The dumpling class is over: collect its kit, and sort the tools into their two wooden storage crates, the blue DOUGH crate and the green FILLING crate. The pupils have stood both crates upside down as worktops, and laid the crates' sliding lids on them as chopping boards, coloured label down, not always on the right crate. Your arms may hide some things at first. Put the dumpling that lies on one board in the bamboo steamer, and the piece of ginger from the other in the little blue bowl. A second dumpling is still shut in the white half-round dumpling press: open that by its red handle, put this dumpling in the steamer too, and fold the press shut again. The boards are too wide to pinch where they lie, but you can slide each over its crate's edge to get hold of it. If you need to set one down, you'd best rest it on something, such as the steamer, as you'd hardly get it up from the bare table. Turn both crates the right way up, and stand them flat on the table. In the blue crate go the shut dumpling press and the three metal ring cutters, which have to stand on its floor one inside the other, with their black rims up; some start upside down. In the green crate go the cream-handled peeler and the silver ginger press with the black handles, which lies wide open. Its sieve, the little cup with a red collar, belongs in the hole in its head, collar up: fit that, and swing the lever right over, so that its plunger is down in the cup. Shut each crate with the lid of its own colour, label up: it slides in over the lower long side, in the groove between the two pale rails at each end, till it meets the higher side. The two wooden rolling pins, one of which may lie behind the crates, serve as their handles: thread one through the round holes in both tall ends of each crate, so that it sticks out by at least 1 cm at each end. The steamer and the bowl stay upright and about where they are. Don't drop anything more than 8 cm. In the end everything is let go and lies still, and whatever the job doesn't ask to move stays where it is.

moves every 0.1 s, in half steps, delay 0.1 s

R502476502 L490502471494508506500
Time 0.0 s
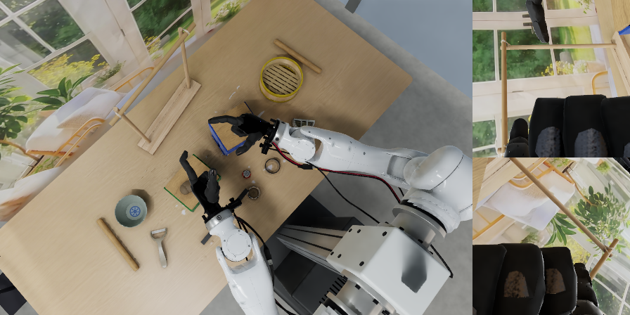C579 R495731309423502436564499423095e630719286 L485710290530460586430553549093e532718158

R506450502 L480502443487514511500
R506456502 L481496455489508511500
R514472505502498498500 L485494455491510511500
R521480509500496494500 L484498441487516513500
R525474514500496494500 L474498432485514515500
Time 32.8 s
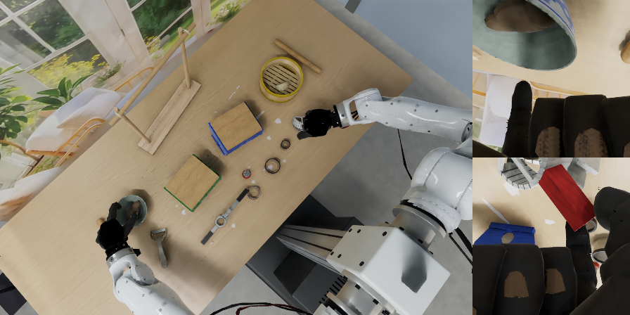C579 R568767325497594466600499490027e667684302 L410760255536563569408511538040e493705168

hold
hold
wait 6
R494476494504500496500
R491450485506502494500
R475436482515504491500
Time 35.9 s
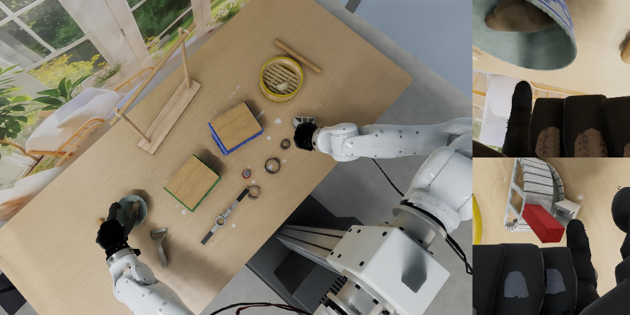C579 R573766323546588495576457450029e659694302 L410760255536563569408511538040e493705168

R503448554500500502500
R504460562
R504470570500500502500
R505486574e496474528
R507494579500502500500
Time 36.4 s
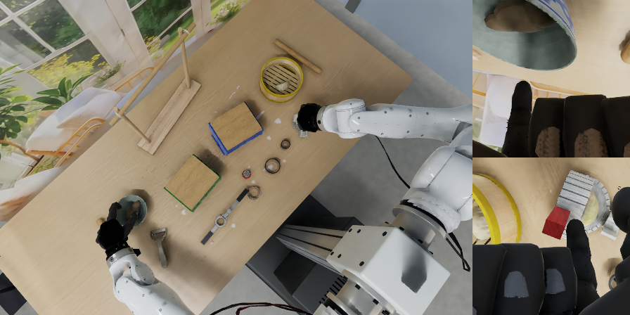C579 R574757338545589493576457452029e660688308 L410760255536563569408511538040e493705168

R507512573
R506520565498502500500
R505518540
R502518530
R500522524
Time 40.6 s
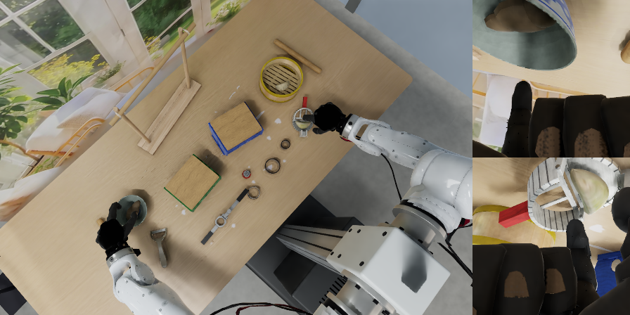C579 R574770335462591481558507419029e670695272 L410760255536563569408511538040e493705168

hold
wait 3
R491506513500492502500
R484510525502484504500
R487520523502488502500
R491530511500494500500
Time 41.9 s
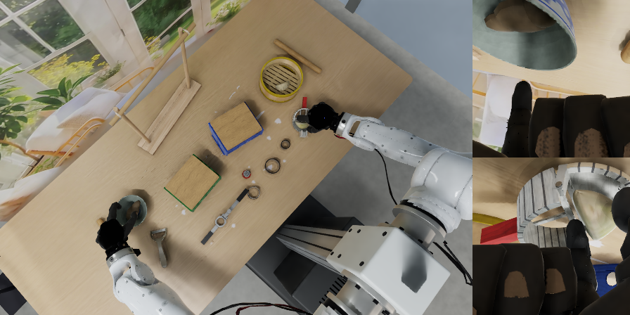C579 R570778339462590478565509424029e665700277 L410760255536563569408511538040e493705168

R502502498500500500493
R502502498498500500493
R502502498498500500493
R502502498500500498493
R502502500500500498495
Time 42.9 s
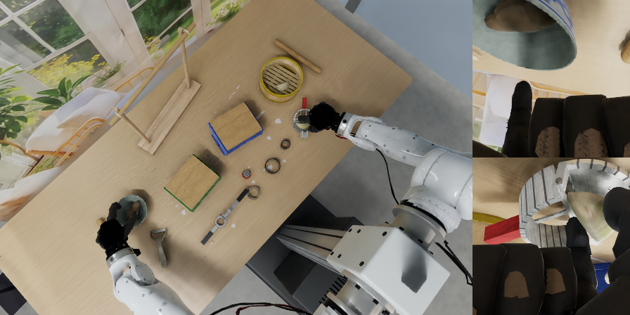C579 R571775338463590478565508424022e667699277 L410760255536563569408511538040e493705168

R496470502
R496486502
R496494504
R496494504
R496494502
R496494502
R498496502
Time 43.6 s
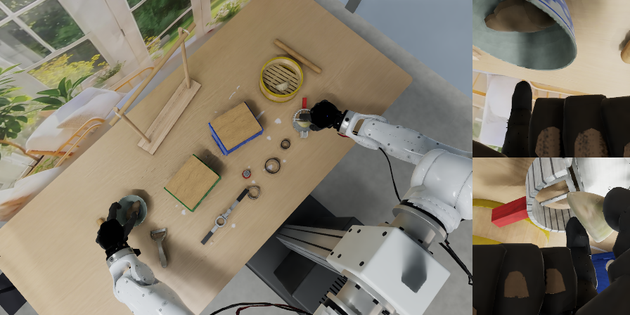C579 R571772338463590478565508424022e668697277 L410760255536563569408511538040e493705168

hold
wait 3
R489480519494508502500
R480460539488516503500
R466438560490522505500
R464432570488524503500
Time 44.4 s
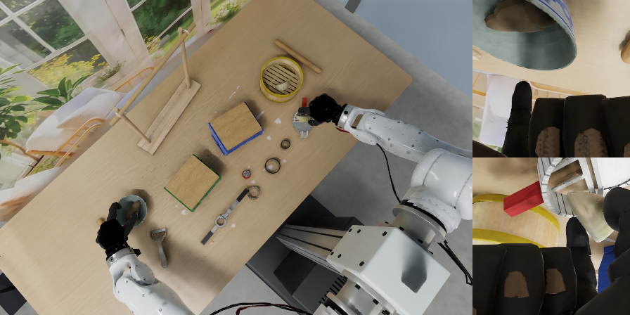C579 R568766345459588475557503418022e666699279 L410760255536563569408511538040e493705168

R464444570496520504500
R466458570508514503500
R472476558508510501500
R476490559510508499500
R478498565514506499500
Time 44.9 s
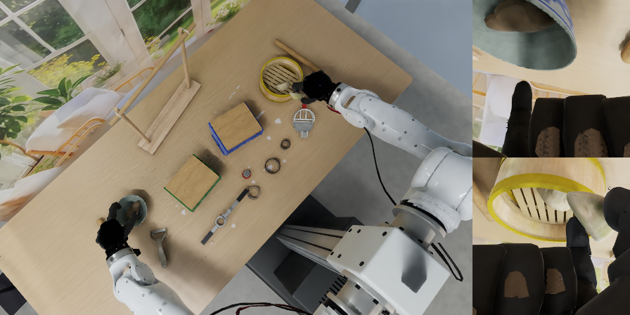C579 R560756362455588484545507411022e658705286 L410760255536563569408511538040e493705168

R476502567516506499500
R478510569508508499500
R476518567498510500500
R478518563496510500500
R478520559492510499500
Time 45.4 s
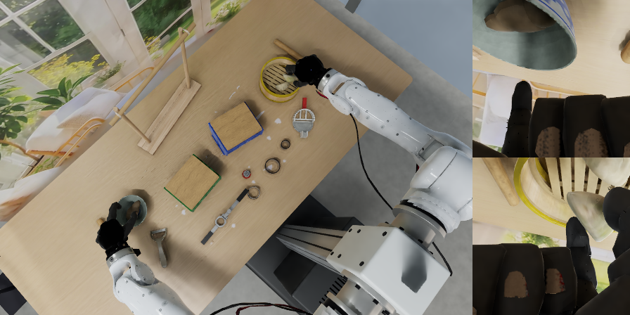C579 R554758381455589492538511408022e647709294 L410760255536563569408511538040e493705168

R480524555488510501500
R488516535492506501500
R493518520494504500500
R493526516494504500500
R495532510
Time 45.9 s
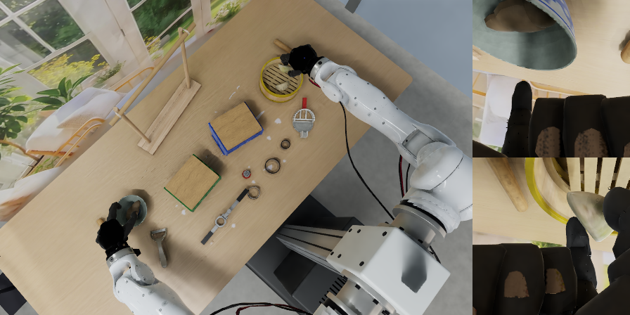C579 R552762388454588489533506406022e639711299 L410760255536563569408511538040e493705168

R498534502
R498532496
R498520496
R500516498
R500516498
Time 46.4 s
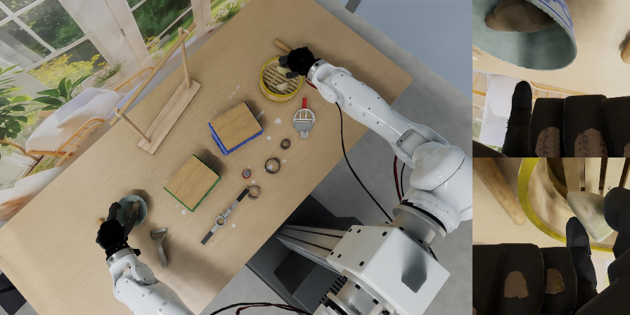C579 R551767389453588489532506406022e636712300 L410760255536563569408511538040e493705168

R498520496
R498520496
R498520498
R500516498
R498510496
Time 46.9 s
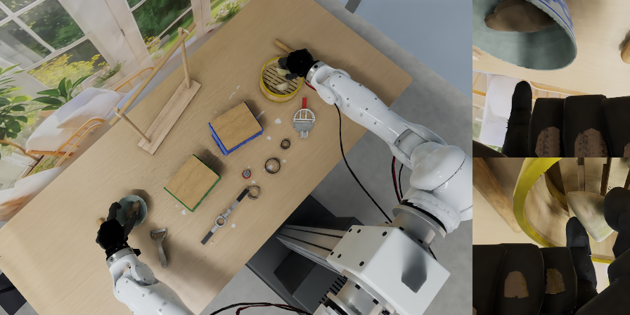C579 R551771389454588489532506406022e635713300 L410760255536563569408511538040e493705168

R498506496
R498504498
R500504498
R500504498
R500504498
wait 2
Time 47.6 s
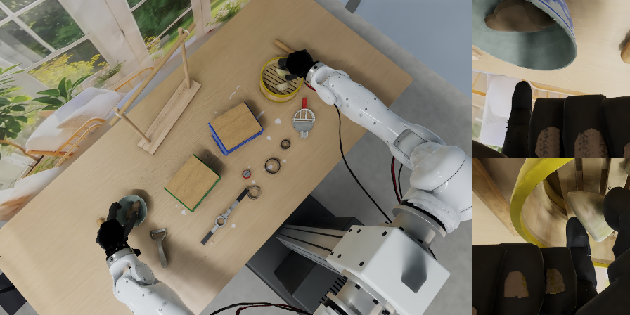C579 R551771389454588489533505406022e635713300 L410760255536563569408511538040e493705168

hold
hold
R500500500500500500514
R500500500500500500511
hold
hold
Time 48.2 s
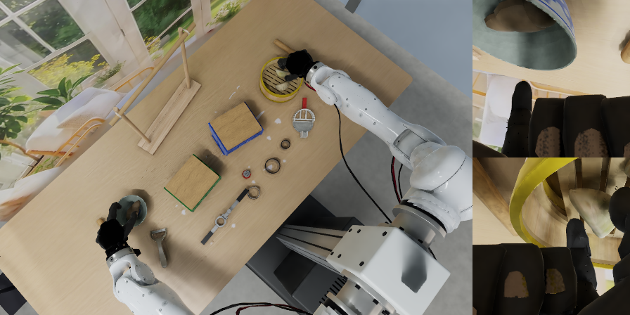C579 R551771389454588489533505406027e635713299 L410760255536563569408511538040e493705168

hold
hold
R500472498
R500444498498500502500
R510434499488502507505
R522444493477506511505
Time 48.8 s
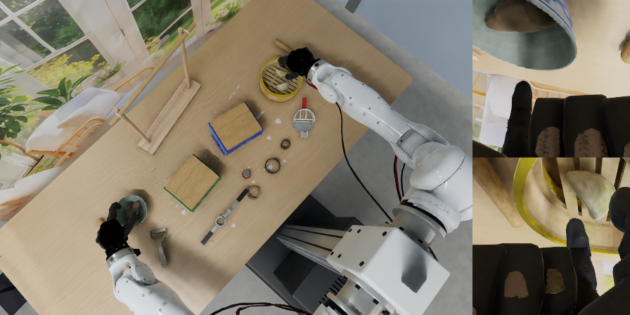C579 R552764387452586484532501405028e638712299 L410760255536563569408511538040e493705168

R531460492471508512507
R531470490469508514505
R535476490467508516507
R535478490467508516506
R537478492469508514508
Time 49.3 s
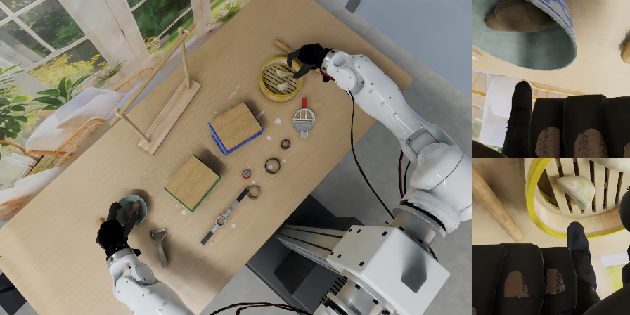C579 R559757383440571463528476407038e642710299 L410760255536563569408511538040e493705168

R537480490467508514506
R537482490467508514507
R537482492467508512505
R537482490465510512507
R537482492465510514506
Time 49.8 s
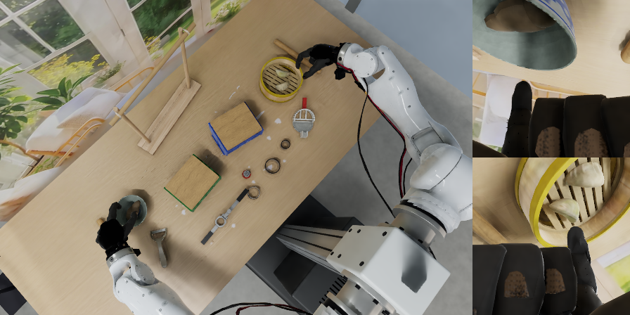C579 R567752379429548449527451417050e644709299 L410760255536563569408511538040e493705168

R535486490467508514508
R535488490467510512506
R533490488465510512507
R531494488465508512505
R529500488465508510507
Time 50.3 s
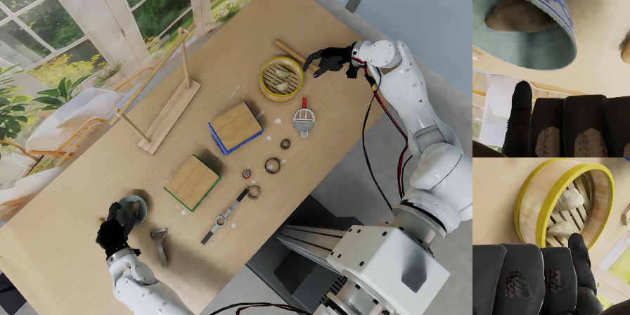C579 R574750375421521442529430435060e644708299 L410760255536563569408511538040e493705168

R527500486463508510506
R527506484463508510507
R525510486465508508505
R523516483464508506506
R521520481464508506505
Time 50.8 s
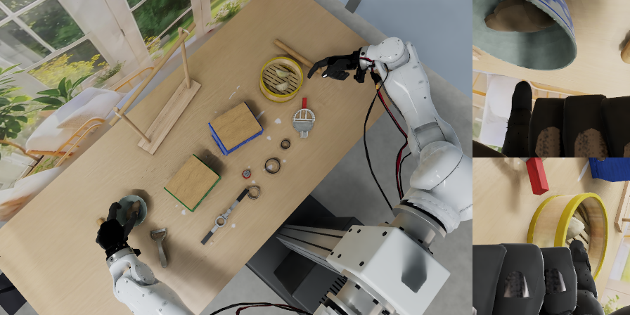C579 R580752370417496445532414459071e643708301 L410760255536563569408511538040e493705168

R517528479464506504507
R511532479468504502505e497492516
R507524486476504500500e499490514
R509522489482502499505
R505516490486500501505
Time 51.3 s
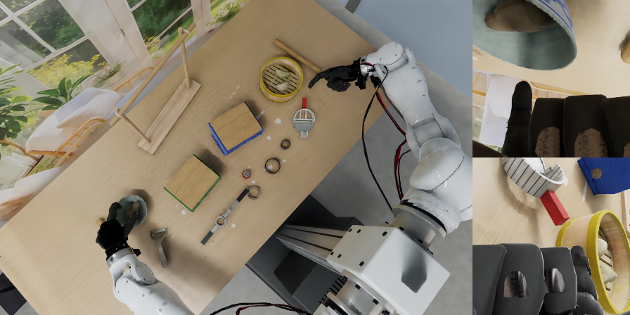C579 R583759365415481451532407480079e642707304 L410760255536563569408511538040e493705168

R503514492488500501500
R502512494490502499500
R502510494490502499500
R502510494490500499500
R500512494490500499500
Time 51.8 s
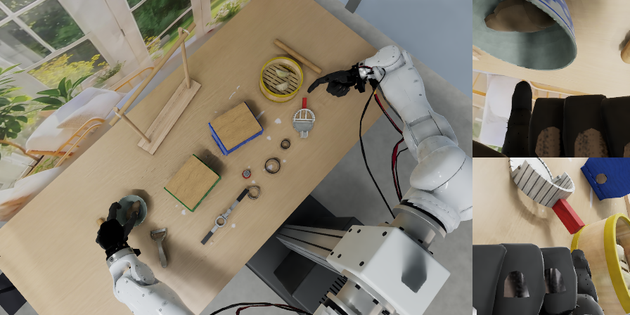C579 R584762363415476454532406489081e640707306 L410760255536563569408511538040e493705168

R502508496494500500500e503490510
Re508490506
R504504498
hold
hold
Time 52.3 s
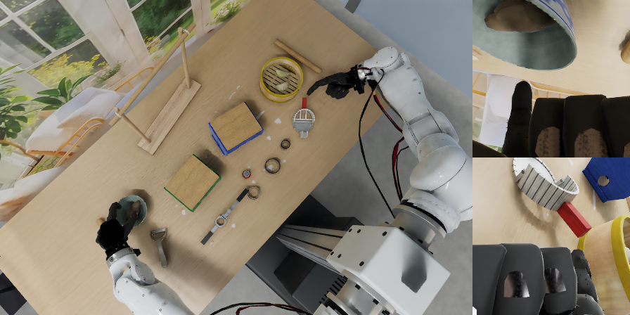C579 R584764362415476454532405492081e640706307 L410760255536563569408511538040e493705168

hold
hold
hold
hold
R500514498
R500526494500502500500
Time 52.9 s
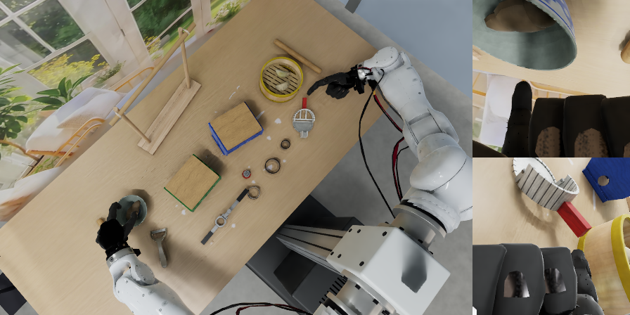C579 R584764362415475454532406491081e640706307 L410760255536563569408511538040e493705168

R489524485
R481514479
R479506477
R481502479
R487500487
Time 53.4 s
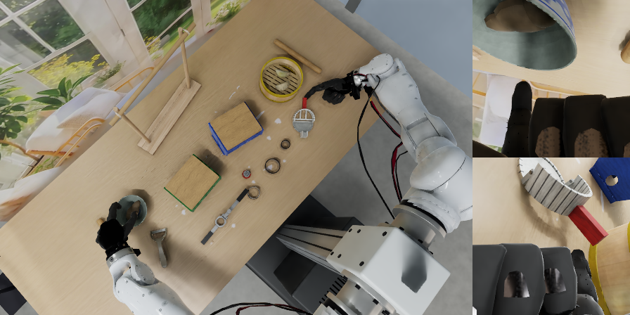C579 R581768358414475455532405492081e640708304 L410760255536563569408511538040e493705168

R492498494
R495480492
R495464486
R499466488504500500500e535492480
R499474492e529490486
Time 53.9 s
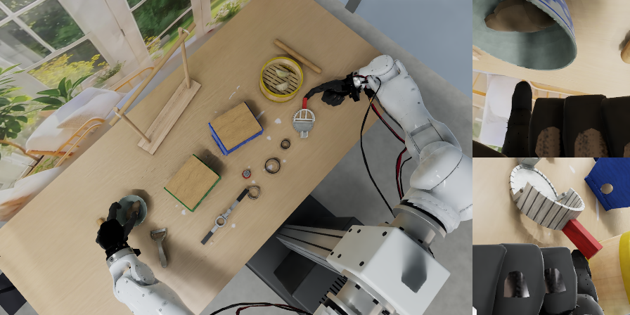C579 R579763356414475456532406491081e645708299 L410760255536563569408511538040e493705168

R501468482506498498500
R498452474510498501500
R497444460512500501500
R495446448512500499500
R496456436512498499500
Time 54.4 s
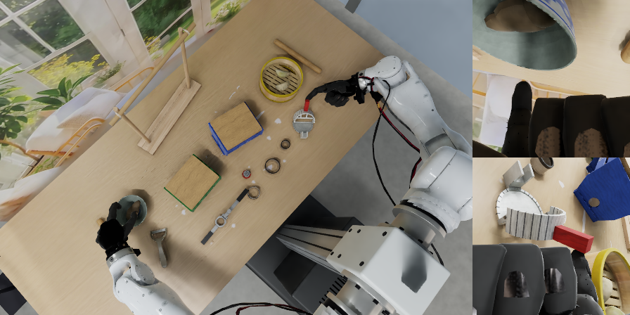C579 R579752348414479454531406484081e654707290 L410760255536563569408511538040e493705168

R496464432512498501500
R499482454506500500500
R497492454506500498500
R496496440510500499500
R497496450506500500500
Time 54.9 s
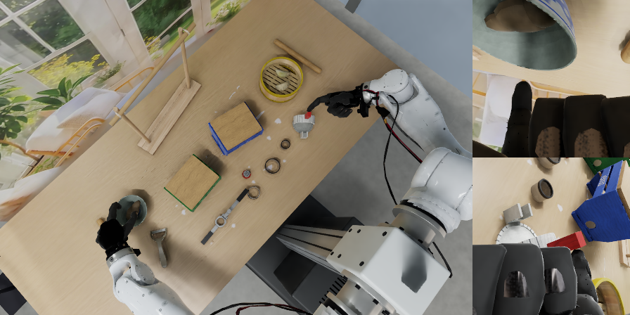C579 R578748333414484452531408477081e660706275 L410760255536563569408511538040e493705168

R497506452508500501500
R496516444510500499500
R497514454
R497520458506498500500
R497530458510500501500
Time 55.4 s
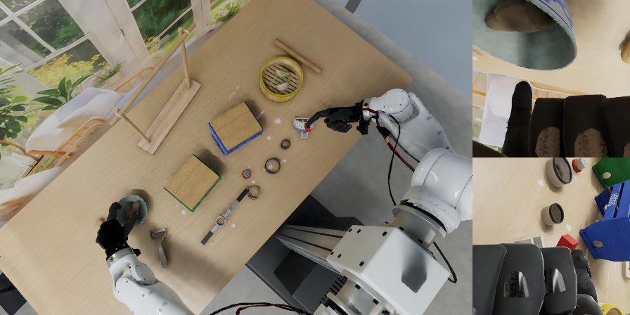C579 R578751323414487451530410470081e661705263 L410760255536563569408511538040e493705168

R497526460
R498520474504500500500
R497520480
R497522480504500500500
R499522484
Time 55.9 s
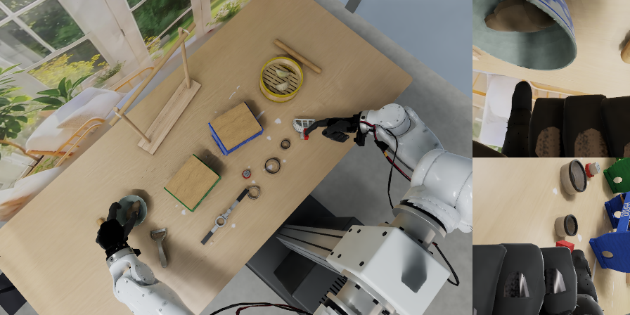C579 R577758316414489450531411466081e661705257 L410760255536563569408511538040e493705168

R501516490
R500514494502500498500
R498514494
R499514492
R501516492
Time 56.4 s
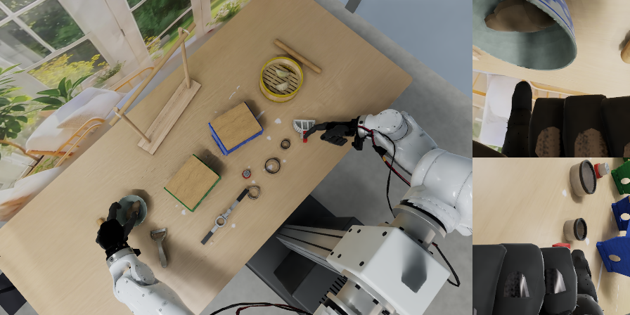C579 R577761314414490450530411465081e660705255 L410760255536563569408511538040e493705168

R500516494502500500500
R498512496
R498504498
hold
hold
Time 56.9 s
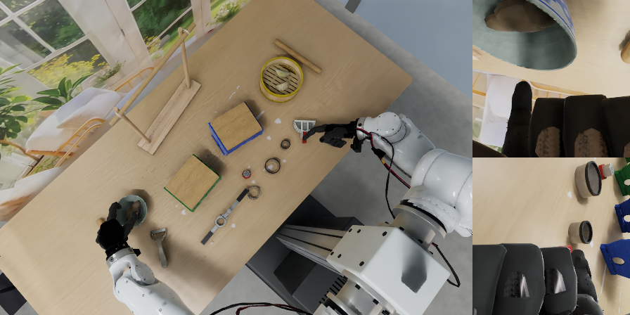C579 R577763313414491450530412464081e660705254 L411760255537562569409512539040e494705167

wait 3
R498482498502500500500 L526488498503506490500
R494462498504500500500 L554476497503510480500
R494468500 L538480498503506488500
R486482497508496503500 L540478501505508488500
R478490493514494501500 L558474496505510480500
R473488490516494503500 L562470496505510480500
